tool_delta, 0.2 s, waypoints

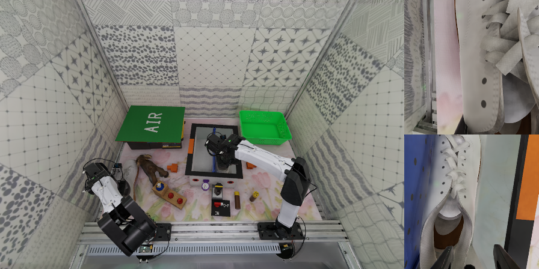R 147 733 426, 19 92 35, 97 -23 8, 44. L -399 802 292, -19 96 22, 98 18 7, 11. Camera 886, 2 77 63, 100 -2 0

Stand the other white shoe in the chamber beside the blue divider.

R486541434504495514501 L516488450502503500489
